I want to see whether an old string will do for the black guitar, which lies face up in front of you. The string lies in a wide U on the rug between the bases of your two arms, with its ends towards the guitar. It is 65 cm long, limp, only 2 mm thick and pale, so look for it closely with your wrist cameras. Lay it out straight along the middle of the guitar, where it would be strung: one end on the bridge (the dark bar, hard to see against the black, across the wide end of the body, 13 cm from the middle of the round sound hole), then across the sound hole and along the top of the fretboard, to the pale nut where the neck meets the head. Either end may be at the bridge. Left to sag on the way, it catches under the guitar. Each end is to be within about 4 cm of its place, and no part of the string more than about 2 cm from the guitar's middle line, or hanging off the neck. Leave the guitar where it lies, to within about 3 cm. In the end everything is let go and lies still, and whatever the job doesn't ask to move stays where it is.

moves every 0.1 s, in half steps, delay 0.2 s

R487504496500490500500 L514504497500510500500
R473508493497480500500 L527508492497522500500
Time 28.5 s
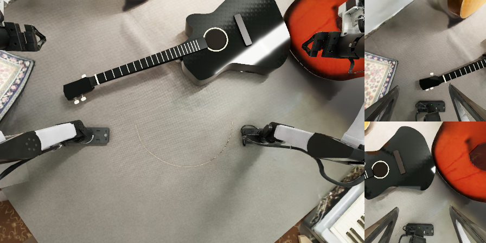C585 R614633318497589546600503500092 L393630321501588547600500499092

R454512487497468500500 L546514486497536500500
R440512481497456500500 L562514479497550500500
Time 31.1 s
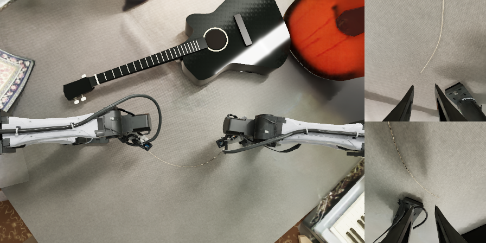C585 R565692251501600495454505589037 L455690254502600497434499425037

R498512496504486498500 L496516493503518503500
R499506499504490501500 L498508496501512501500
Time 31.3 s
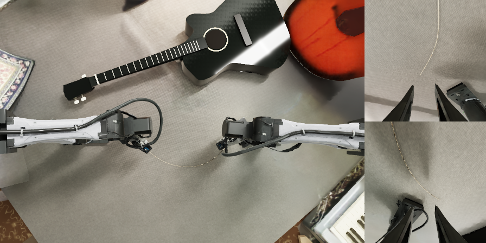C585 R566693250502600496450505587037 L455692253500600498429499429037

R496502502504494501500 L501504499501508501500
R496500502 L501502499501506501500
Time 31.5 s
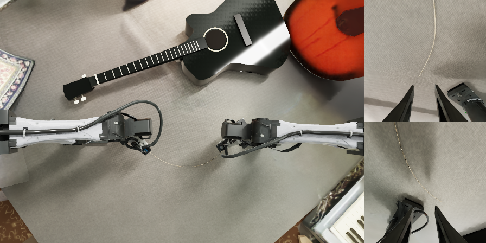C585 R566694250503600496448505585037 L455693252499600499427499432037

R494500503
R494500503
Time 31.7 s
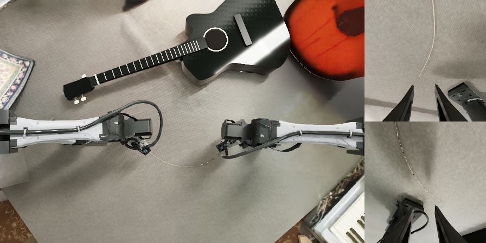C585 R566695250504600497447505585037 L455693252499600499426498432037

R496500502
hold
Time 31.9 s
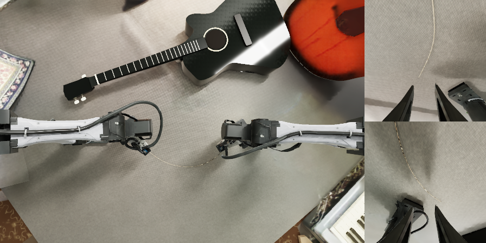C585 R566695250503600497447504585037 L455693252499600499426499433037

hold
hold
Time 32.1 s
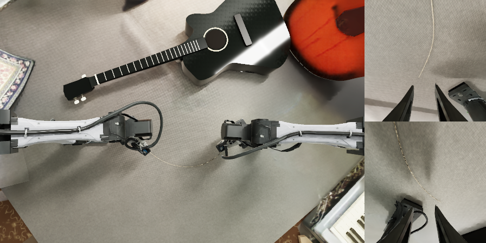C585 R566695250503600498446503584037 L455693252499600499425499434037

hold
R500506511499492501500 L503506503
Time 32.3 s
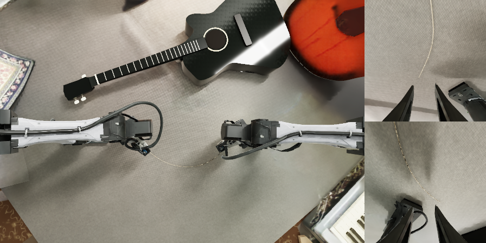C585 R566695250503600498446503584037 L455693252498600499425498434037

R502512521499484501500 L503512506
R506520528499472499500 L500520508500502500500
R509524531500464497500 L496526510
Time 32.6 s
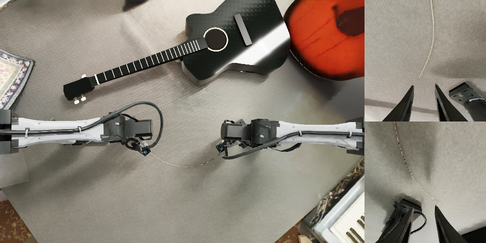C585 R565695251502600498444502583037 L455693252499600499425499434037

R508526530500458497500 L492530509
R509526528499454499500 L490532510500502503500
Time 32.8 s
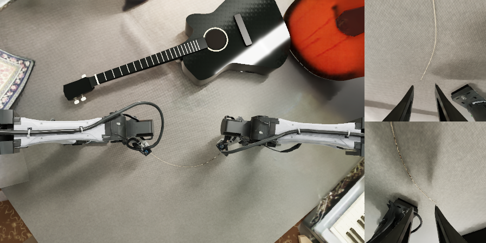C585 R565697253502600498440502580037 L456695252500600500424500435037

R509526522499452499500 L489530512
R509526517498450496500 L489530512
